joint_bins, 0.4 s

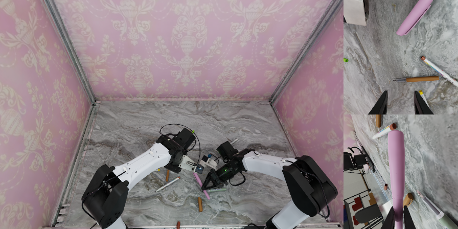R joints 29 98 48 -34 -54 11, 175 -54 53, -34 73 -59, 18 -57 -80, 10. L joints -43 96 73 -51 -2 74, 269 60 104, 23 -16 -96, -86 42 -28, 34. Camera -93 111 891, 63 -3 -78, -2 -100 2

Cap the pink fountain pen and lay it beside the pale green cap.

130 94 107 145 173 184 11 139 158 160 126 133 81 91
